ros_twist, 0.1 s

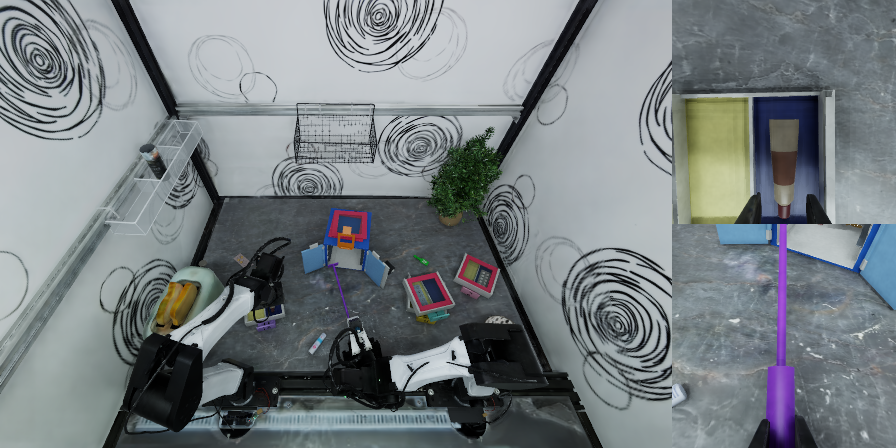R 137 -5 57, 82 21 -53, 28 -96 5, 16. L 253 262 63, 32 10 -94, 26 -97 -1, 25. Camera -126 52 888, 64 0 -77, 0 -100 1

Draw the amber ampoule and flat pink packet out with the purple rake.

right_twist: {linear: {x: 0.013, y: 0.093, z: -0.012}, angular: {x: 0.10, y: -0.16, z: -0.42}}
right_gripper: {position: 0.000}
left_twist: {linear: {x: 0.003, y: -0.001, z: 0.003}, angular: {x: 0.00, y: 0.00, z: 0.00}}
left_gripper: {position: 0.024}
